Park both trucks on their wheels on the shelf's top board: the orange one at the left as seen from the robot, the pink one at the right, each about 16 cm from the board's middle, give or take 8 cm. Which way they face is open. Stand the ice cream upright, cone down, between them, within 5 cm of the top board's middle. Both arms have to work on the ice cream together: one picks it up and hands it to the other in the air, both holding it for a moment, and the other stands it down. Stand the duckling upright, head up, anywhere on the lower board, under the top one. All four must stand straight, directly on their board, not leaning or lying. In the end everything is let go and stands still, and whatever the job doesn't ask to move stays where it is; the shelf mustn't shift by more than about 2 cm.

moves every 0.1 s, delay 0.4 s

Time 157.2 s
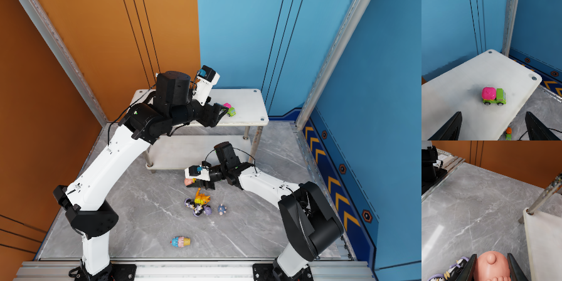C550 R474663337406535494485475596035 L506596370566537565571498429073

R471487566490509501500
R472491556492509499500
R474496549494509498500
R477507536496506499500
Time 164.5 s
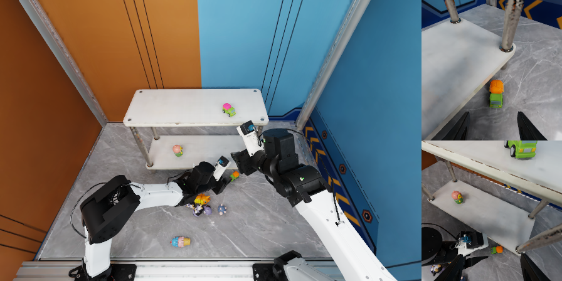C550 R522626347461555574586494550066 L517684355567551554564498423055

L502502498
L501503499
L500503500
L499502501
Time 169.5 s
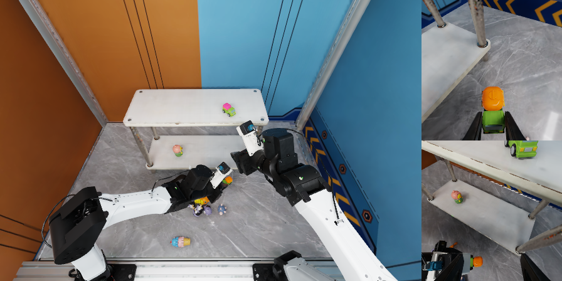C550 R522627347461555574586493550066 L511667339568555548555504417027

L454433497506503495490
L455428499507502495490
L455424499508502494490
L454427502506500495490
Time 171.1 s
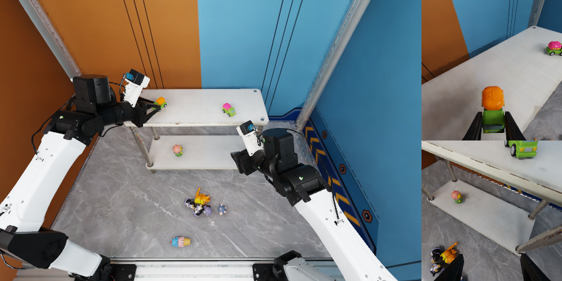C550 R522627347461555574586493550066 L452602380557542571577502437027

L500515499497502500490
L500509497
L500503497
L500500497
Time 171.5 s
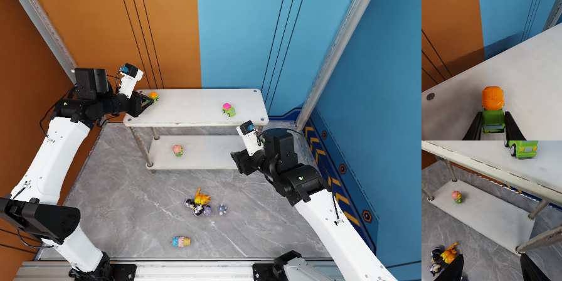C550 R522627347461555574586493550066 L446607388553545572581499441027

L499500497
L499500497
L499500497
L499500497
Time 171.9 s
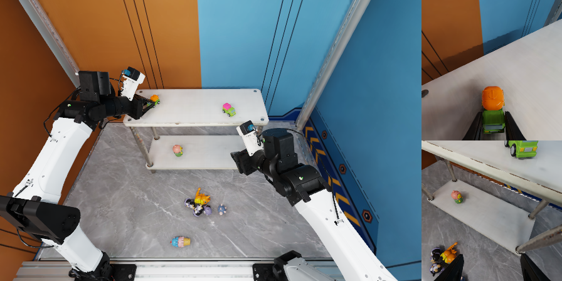C550 R522627347461555574586493550066 L446609389553546571580498441027

L499501497
L500501497
L499501497
L499501496
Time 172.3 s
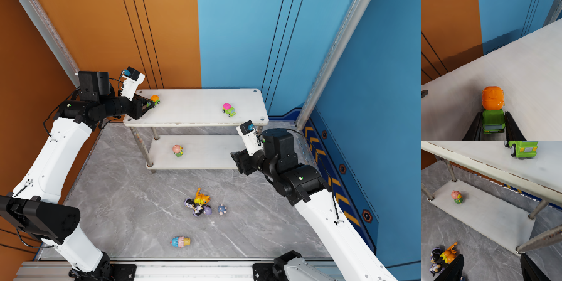C550 R522627347461555574586493550066 L446609389554546570580498440027

L499501496
L499501496
L499501496
L499500497
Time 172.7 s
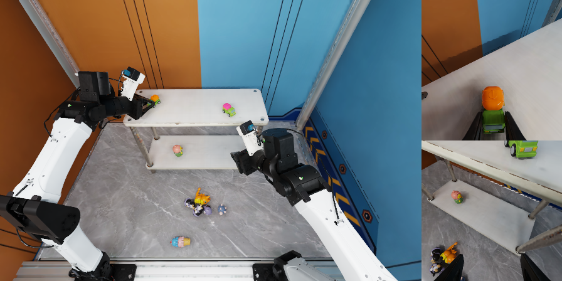C550 R522627347461555574586493550066 L446609389555545570579499439027

L499501498
L499501498
hold
hold
hold
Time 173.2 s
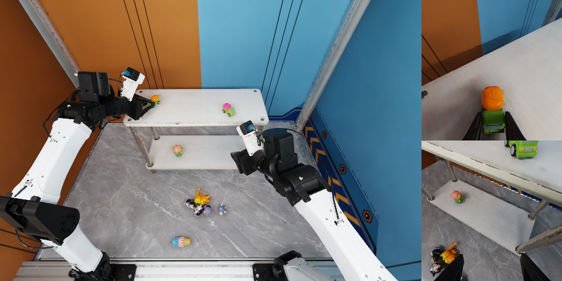C550 R522627347461555574586493550066 L446609388555546570579499439027

hold
hold
R496509493497498496500 L500500501500499500529
R492518486494495492500 L500500500500499500529
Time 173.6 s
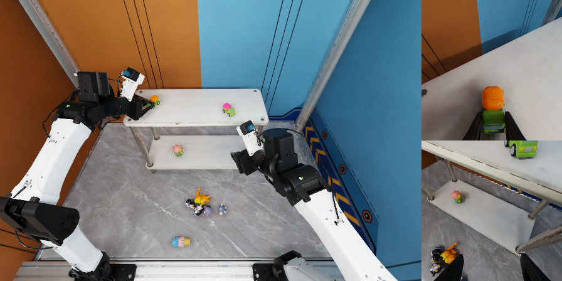C550 R522627347461555574586493550066 L446609388555546570579498439027

R484530476490490487500 L500499501501499500520
R478540468487486484500 L501495503
R471547462484482481500 L498492492500501499500
R468551458483480479500 L494490482497503499500
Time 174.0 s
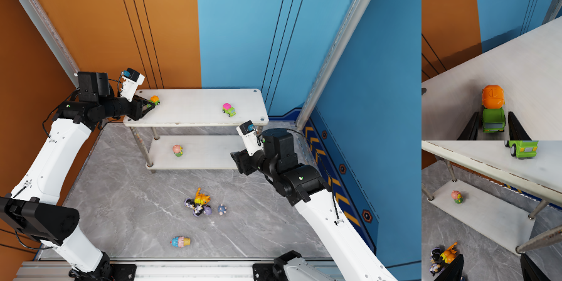C550 R521627346461556573585492551066 L445610387554548569580497440053

R466554455483478478500 L488470478499497496500
R467553453483478478500 L483450476502490493500
R469551452484478478500 L505449464503489488500
R470549452485478478500 L527458451501488484500
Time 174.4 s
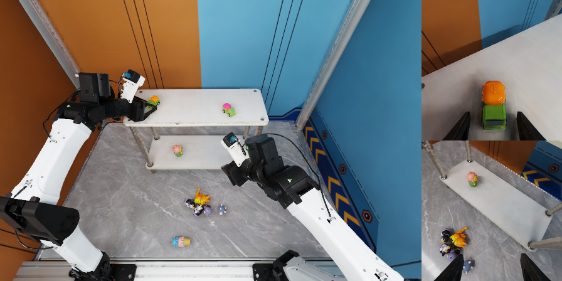C550 R510638336458570558573488568066 L445611386554549569580497440054

R471547451486478478493 L542478442498490480500
R471544451487477478493 L549491444497490478500
R470540451488477479493 L544501452496489477500
R471539452489477479500 L541504458497488477500
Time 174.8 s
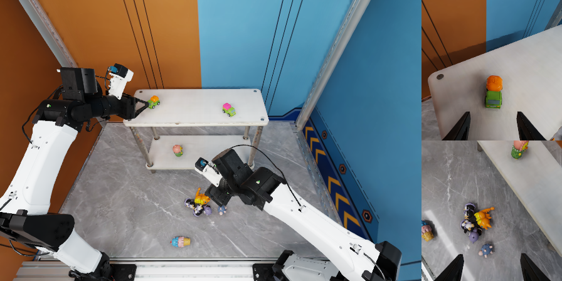C550 R496655321462586534549487586066 L443601376550546573585490448054

R476536455490479480494 L539505463498490478500
R480533458491481482500 L537504468499491479500
R485526465492485484500 L531501475500492482500
R488522470494487486500 L528499480500493484500
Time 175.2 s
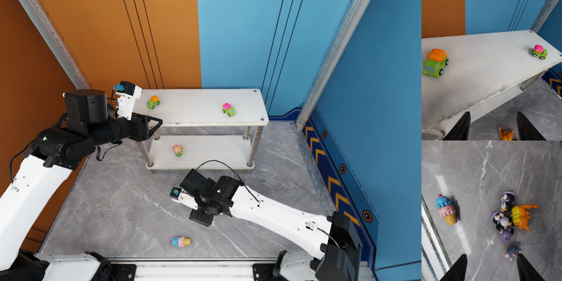C550 R484670305475596514523491597057 L461604353556544571583471452054

R493516477495490489500 L522498485501495488500
R497512481495492491500 L517497487501497490500
R503506487496495493500 L510493495502497493500
R505502490497497494500 L505489500503497494500
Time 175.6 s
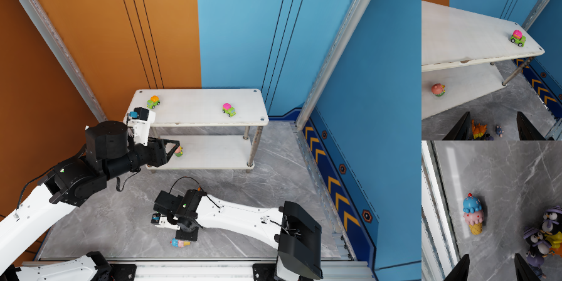C550 R475681294488599505504496600053 L474611339560540569580459456054

R507500492497498495500 L502487504503498495500
R507500493497499495500 L502488503503499495500
R508500493497499495500 L503489503503499496500
R508501493497499495500 L503489502503499496500
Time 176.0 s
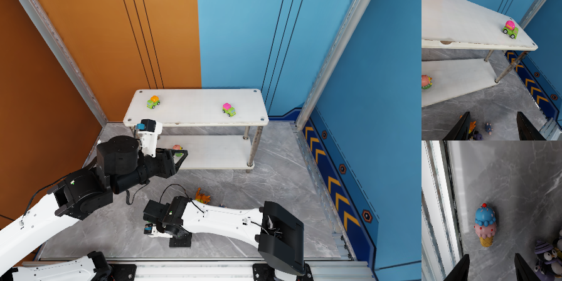C550 R473684291492600503498497600053 L477613335560539570578455458054

R507501493497499495500 L502491502503499497500
R506501495498499496500 L502493501502500498500
R503500497 L502496500
R502500499 L501498500
